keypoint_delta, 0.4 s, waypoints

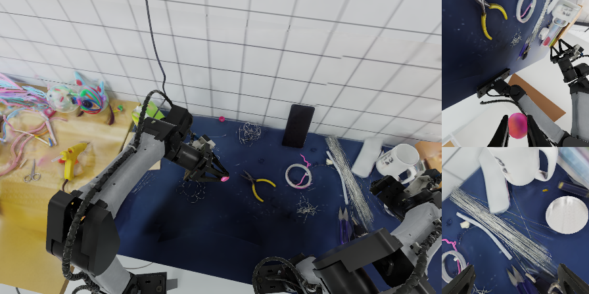R 474 688 199, 18 85 49, 69 24 -68, 88. L 4 628 236, 82 50 -27, 57 -76 32, 21. Camera 819, 0 89 46, 100 0 0

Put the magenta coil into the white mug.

R456480489468474509465495551 L554509517501483487509473479
